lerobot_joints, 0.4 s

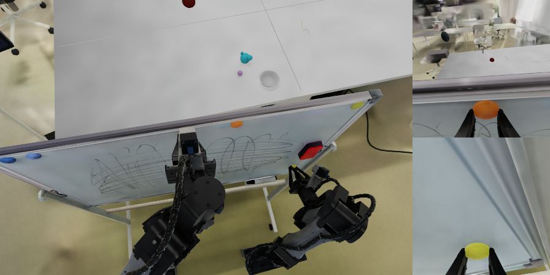R joints -58 112 11 77 -58 13, 271 -390 161, 98 4 -21, -8 -84 -54, 27. L joints -58 85 110 -42 -53 -11, 304 -6 602, 98 -7 -18, -8 -100 -5, 27. Camera 74 5 1142, 38 -9 -92, -23 -97 0
{"right_j1.pos": -57.5, "right_j2.pos": 112.0, "right_j3.pos": 11.1, "right_j4.pos": 77.3, "right_j5.pos": -57.8, "right_j6.pos": 13.4, "right_grip.pos": 29, "left_j1.pos": -57.9, "left_j2.pos": 85.0, "left_j3.pos": 109.6, "left_j4.pos": -42.0, "left_j5.pos": -52.9, "left_j6.pos": -10.9, "left_grip.pos": 28}

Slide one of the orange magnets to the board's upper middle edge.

{"right_j1.pos": -55.8, "right_j2.pos": 113.5, "right_j3.pos": 12.9, "right_j4.pos": 81.0, "right_j5.pos": -56.0, "right_j6.pos": 14.8, "right_grip.pos": 17, "left_j1.pos": -56.4, "left_j2.pos": 85.6, "left_j3.pos": 109.5, "left_j4.pos": -39.4, "left_j5.pos": -51.1, "left_j6.pos": -11.0, "left_grip.pos": 18}
